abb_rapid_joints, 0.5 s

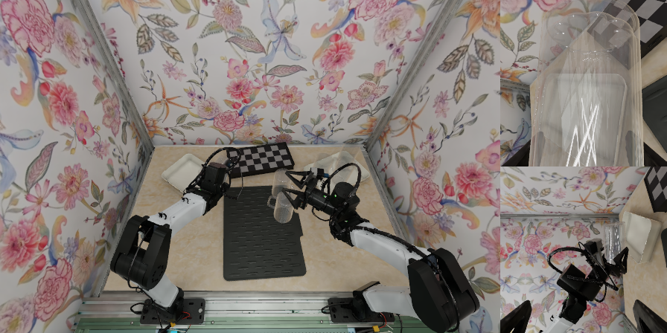R joints 23 76 35 40 -32 90, 331 -68 267, 57 82 0, -1 0 -100, 91. L joints -22 94 58 -5 -25 27, 438 203 150, 80 13 -59, -31 -75 -59, 75. Camera -121 59 901, 64 -1 -77, -1 -100 0
T_ROB_R: MoveAbsJ [22.5,75.8,35.5,40.1,-32.3,90.1], vmax, fine, tool0;
T_ROB_R: g_MoveTo 91.3;
T_ROB_L: MoveAbsJ [-22.0,93.8,58.5,-5.4,-24.7,26.6], vmax, fine, tool0;
T_ROB_L: g_MoveTo 75.1;

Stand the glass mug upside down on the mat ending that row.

T_ROB_R: g_MoveTo 92.0;
T_ROB_L: MoveAbsJ [-27.8,82.6,51.7,9.6,-10.4,58.2], vmax, fine, tool0;
T_ROB_L: g_MoveTo 34.5;
